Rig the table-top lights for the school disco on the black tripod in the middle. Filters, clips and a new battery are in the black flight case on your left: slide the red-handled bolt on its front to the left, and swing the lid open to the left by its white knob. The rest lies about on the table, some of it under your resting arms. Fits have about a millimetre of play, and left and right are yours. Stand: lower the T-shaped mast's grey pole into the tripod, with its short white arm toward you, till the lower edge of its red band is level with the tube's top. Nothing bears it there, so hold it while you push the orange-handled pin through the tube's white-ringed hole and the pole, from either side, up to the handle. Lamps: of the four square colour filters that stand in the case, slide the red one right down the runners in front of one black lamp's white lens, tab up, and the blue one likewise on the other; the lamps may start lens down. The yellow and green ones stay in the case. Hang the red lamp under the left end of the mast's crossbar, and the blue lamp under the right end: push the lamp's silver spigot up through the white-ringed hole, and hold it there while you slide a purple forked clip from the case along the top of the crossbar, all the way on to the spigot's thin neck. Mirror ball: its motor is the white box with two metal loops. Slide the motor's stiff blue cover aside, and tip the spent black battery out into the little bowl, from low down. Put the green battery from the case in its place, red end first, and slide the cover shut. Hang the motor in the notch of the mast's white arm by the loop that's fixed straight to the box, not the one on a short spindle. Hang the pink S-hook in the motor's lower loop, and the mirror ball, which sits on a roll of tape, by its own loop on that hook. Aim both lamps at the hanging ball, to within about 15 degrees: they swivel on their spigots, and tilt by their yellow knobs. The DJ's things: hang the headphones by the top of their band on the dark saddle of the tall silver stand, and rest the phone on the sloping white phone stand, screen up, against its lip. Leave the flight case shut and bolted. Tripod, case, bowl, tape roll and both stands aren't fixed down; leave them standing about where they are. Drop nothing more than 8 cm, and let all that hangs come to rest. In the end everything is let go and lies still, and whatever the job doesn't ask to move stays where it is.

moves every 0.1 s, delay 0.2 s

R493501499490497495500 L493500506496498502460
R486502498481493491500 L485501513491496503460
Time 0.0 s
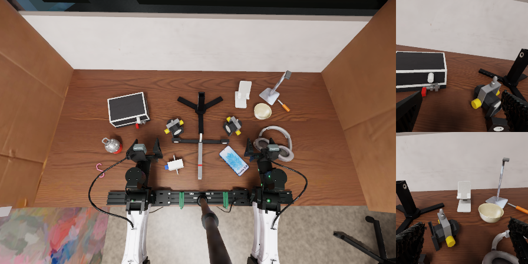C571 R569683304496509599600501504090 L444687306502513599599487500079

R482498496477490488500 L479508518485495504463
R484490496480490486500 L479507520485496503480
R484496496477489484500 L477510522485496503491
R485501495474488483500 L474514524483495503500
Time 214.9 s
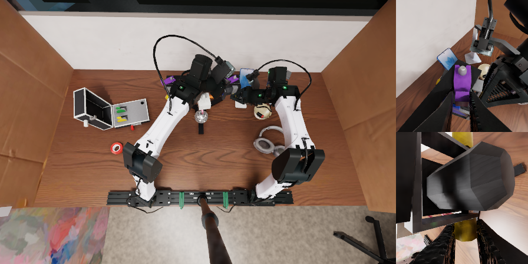C571 R541671350428561533568570520022 L531650356575548546553500415015

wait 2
L500500500501500500516
L500500500501500500516
L500501500500500500512
hold
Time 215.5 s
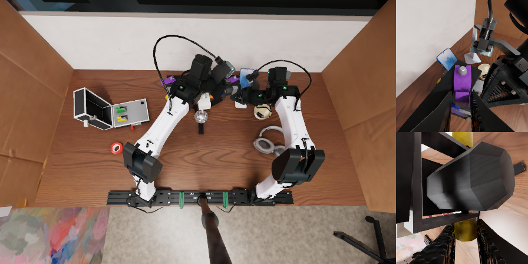C571 R541670350428561533569570520022 L531650356575548546553500415030

hold
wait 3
L486479493503500499500
L473457487505501498500
L466450481505501498500
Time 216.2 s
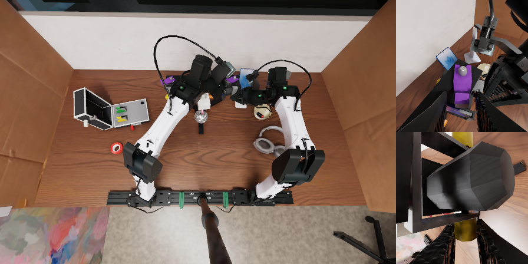C571 R541670350428562533569570520022 L531651356575548546553500415030

L464439480508501496500
L457448479506501497500
L450466478502501499500
R502505502502497490490 L435480478497499501500
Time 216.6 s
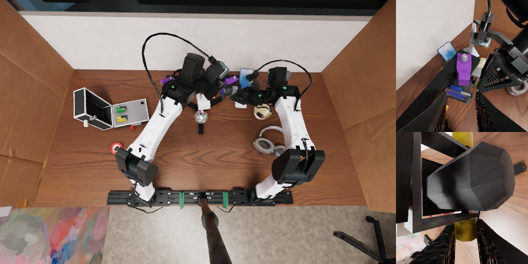C571 R541670350428562533569570520022 L520645350574552543552497415030

R505510504504494480490 L426490476494498502500
R507509507508491473490 L423496475493497500500
R506509510510489470490 L424498473493496498500
R507504510513489470490 L430500472492496496500
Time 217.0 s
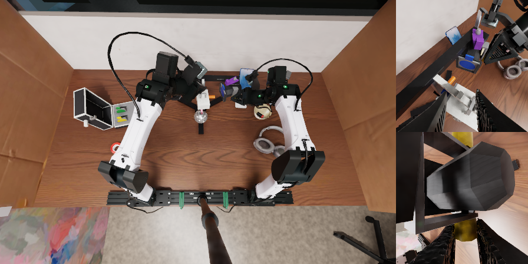C571 R542671349438572531579556526022 L494647345568561540559487420030

R507500509515489469490 L436501474493496495500
R509501507515490469490 L448500477495496494500
R510502503515491469490 L456499480496496494500
R508502505513492472490 L462501484496496493500
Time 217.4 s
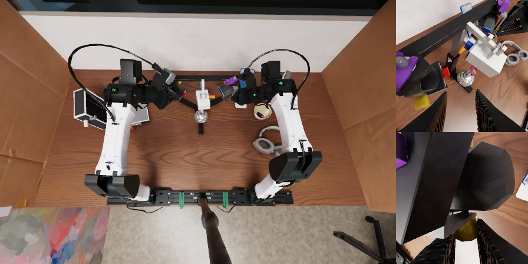C571 R543671350457583536587527541022 L472653339567565537566472430030

R506502506511493475490 L464505489495495493500
R505502505507495483490 L456507488494492491500
R501502503504497490490 L447510486493489489500
R498503502502497495490 L434513487492484486500
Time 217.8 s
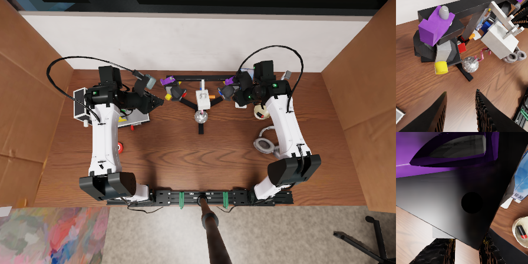C571 R545671351473587542588504548022 L457657335567564537570460441030

R496503501501498497490 L428515488493482484500
R496503501501498497490 L425515488495480483500
R495503500 L424514488498479483500
R495503500 L423509488502478485500
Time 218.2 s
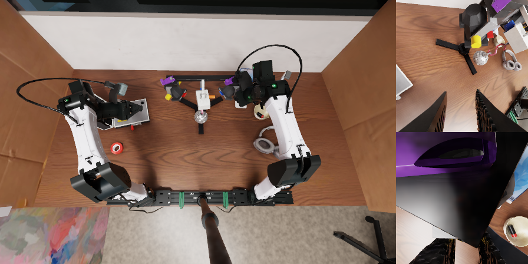C571 R545670351476587543587500549022 L430665331566559546575443466030

R495504499 L421504488505478487500
R495504499 L423505483506477488500
R495504499 L422507481506477489500
R496504499 L423507477507477490500
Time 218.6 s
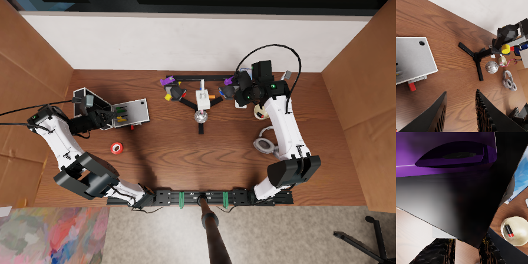C571 R545670352477587544587498549022 L403672325560551562571431488030

R496504499 L423510474508477491500
R496504499 L430510473508478492500
R496504499 L436509473507478492500
R496504499 L447507477507481493500
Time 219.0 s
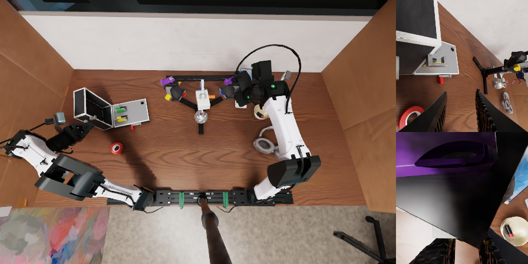C571 R545670352477587544587498549022 L379680315547543577562422505030

R496504499 L453506480506483493500
R496504499 L476506497504489494500
R496504499 L495506514502494496500
R496504499 L506505522500497494500
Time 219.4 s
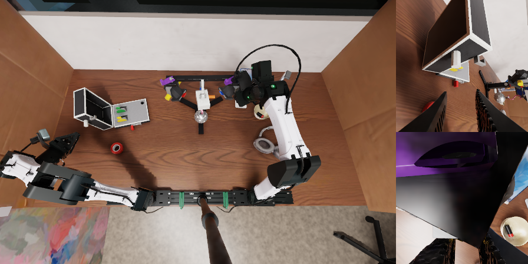C571 R545670352477587544587498549022 L366686309536539585559420512030

R496504499 L510500525499498493500
R496504499 L505490516501497495500
R496504499 L503485506501497495500
R496504499 L501481500502497497500
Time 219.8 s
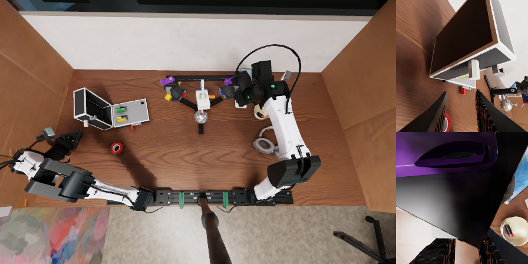C571 R545670352477587545587498549022 L367693317536539585556418514030

R496504499 L500480500503498500500
R496504499 L500480500503499501500
R496504499 L500480500503499502500
R496504499 L500482500503499503500
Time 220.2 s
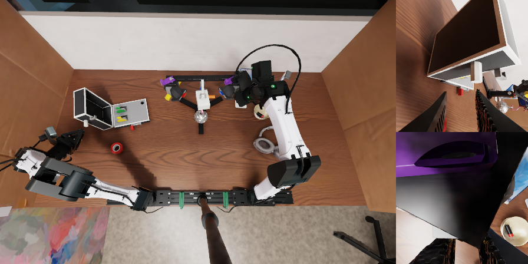C571 R545670352477587545587498549022 L368692317536538585553416515030

R496504499 L499487500503499502500
R496504499 L500494500
R496504499
R496504499 L499502500
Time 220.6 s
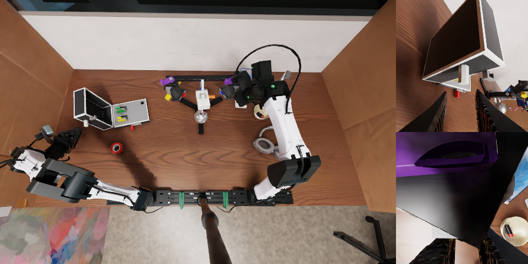C571 R545670352477587545587498549022 L368688317535536586554417513030

R496504499 L499503500
R496504499 L500503500
R496504499 L500503500
R496504499 L500502500
R496504499 L500502499
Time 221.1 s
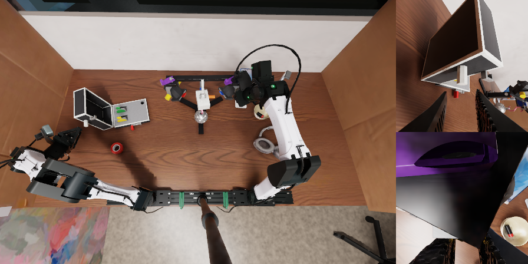C571 R545670352477587545587498549022 L368688317535536586554417513030

R496504499 L500502499
R496504499 L500502500
R496504499 L500502500
R496504499 L500502500
R496504499 L500502500
R496504499 L500502500
R496504499 L500502500
R496504499 L500502500
R496504499 L500502500
R499502500499499501533 L503505507499500499508
R502501500500500500533 L506508514500500499508
R504497500500501500525 L510508519
R514494502501505499500 L514505522499500496500
R519484497503507498500 L513500520499500496500
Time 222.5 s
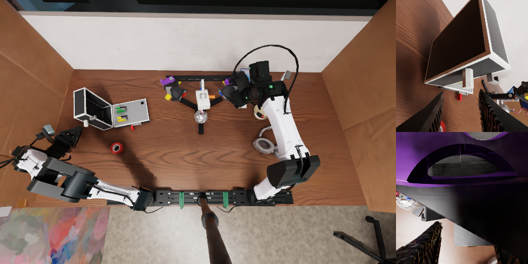C571 R542670351475586544585498552053 L368692321535536587556418512037

R522474491504508498500 L512497518499500497500
R527462488507510497500 L513498516498501497500
R532455488510511497500 L513499512498502497500
R542475488504511495500 L509498507
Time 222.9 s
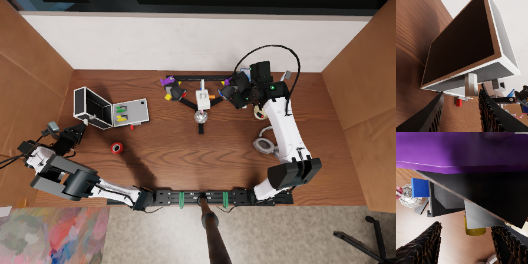C571 R543666348475586545585497552053 L369693325534534587554416512038

R549498487497510493500 L501496502
R564526493490508492500 L500496500
R571546496485506493500 L499496500
R579551494484504494500 L499496500
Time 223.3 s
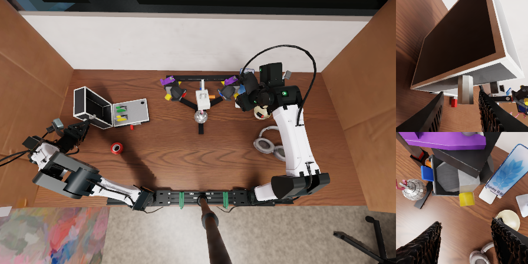C571 R551663342480586546586494550053 L372693327537534586551415512038

R580554492483501495500 L499496500
R581552488485498497500 L500496500
R581548486488497498500 L500496500
R581546482491496500500 L500497500
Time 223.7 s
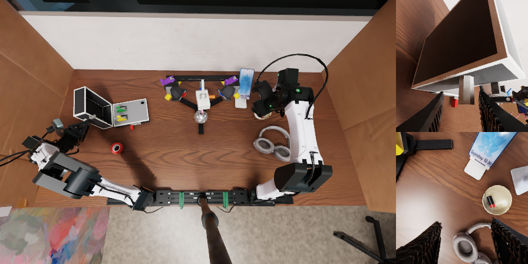C571 R574678340485594532587497550053 L372693327536535586552415513038

R581544480493496500500
R582542477494497500500
R582541475496497499500
R575539474497498499500
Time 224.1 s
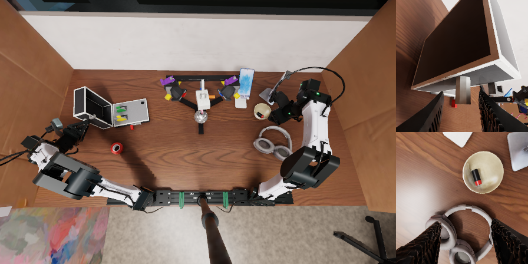C571 R601693333484596523584501554053 L372692327536535586553416512038

R568538473
R555536476
R547536477497502501500
R534536483497503501500
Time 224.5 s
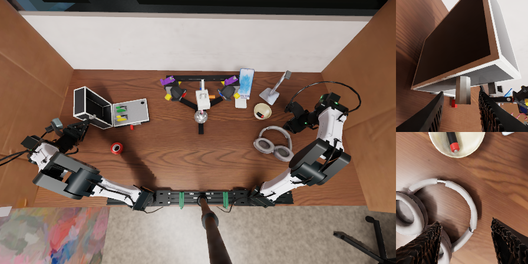C571 R620704327485596522582500557053 L372692327536535586553416512038

R525536488498504500500
R515530494499504500500
R509524497499504500500
R508516496498505501500
